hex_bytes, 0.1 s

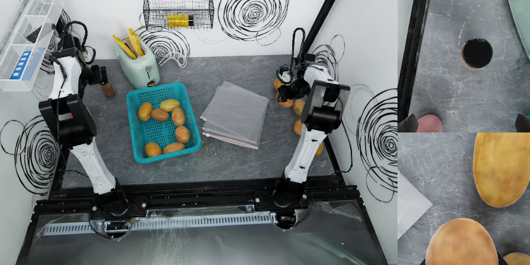R 401 844 663, -10 96 24, 96 3 29, 55. L -431 733 655, -11 91 41, 97 0 26, 91. Camera 901, 1 87 49, 100 -1 0

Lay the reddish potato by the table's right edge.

7F4804825800800800CD5800800800800800800000
